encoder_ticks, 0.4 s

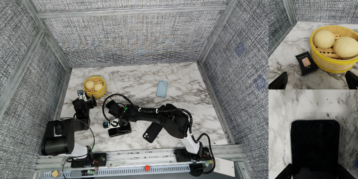R joints 63 122 89 -41 -12 -35, 178 125 31, -6 32 -95, 98 17 0, 71. L joints 4 88 20 47 -9 -1, 378 353 99, 91 21 -36, 21 -98 -4, 94. Camera -117 21 921, 55 -1 -83, -5 -100 -3
2762,3441,3058,1587,1912,1646,71,2091,3051,2271,2581,1948,2042,94

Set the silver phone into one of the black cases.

2761,3443,3054,1585,1911,1645,60,2091,3051,2271,2581,1948,2042,94
